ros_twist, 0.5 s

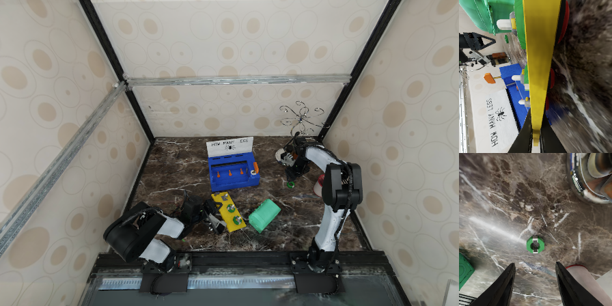R 380 -290 76, 4 2 -100, 51 -86 0, 59. L 237 94 52, 54 -68 -49, -22 45 -86, 8. Camera -135 40 883, 65 1 -76, 0 -100 -1

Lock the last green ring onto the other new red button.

right_twist: {linear: {x: -0.002, y: 0.000, z: 0.000}, angular: {x: 0.01, y: 0.00, z: 0.00}}
right_gripper: {position: 0.060}
left_twist: {linear: {x: 0.000, y: 0.000, z: 0.000}, angular: {x: 0.00, y: 0.00, z: 0.00}}
left_gripper: {position: 0.000}
